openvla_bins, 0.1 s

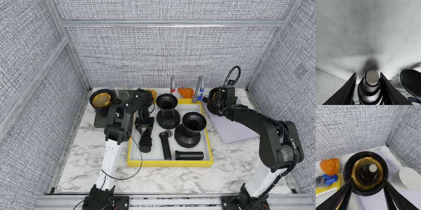R 374 -43 941, 32 -30 90, 93 26 -25, 64. L -67 161 958, 8 88 46, 99 -3 -11, 51. Camera 862, 0 -64 -77

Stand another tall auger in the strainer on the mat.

128 128 128 128 128 128 176 128 128 128 128 128 128 137
